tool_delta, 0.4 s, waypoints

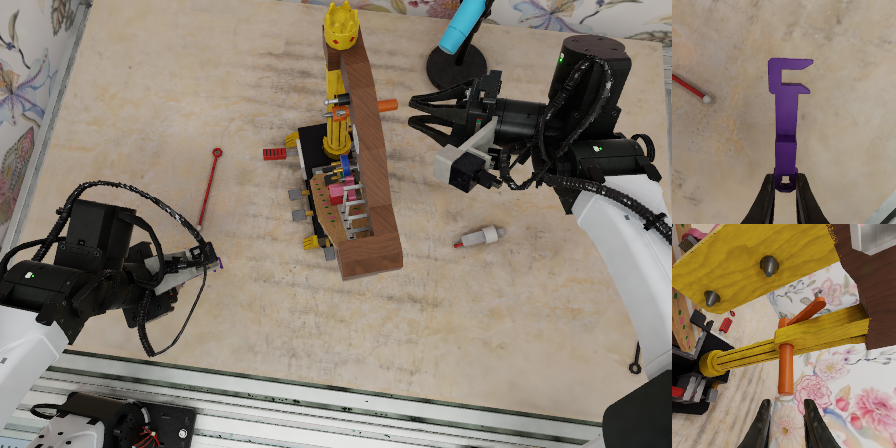R 100 518 278, -94 22 26, -7 -89 46, 23. L -251 697 91, 20 97 16, 39 7 -92, 15. Camera 764, -1 97 25, 100 1 0

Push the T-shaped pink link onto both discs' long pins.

R500500500500500500499 L571473486509538500485
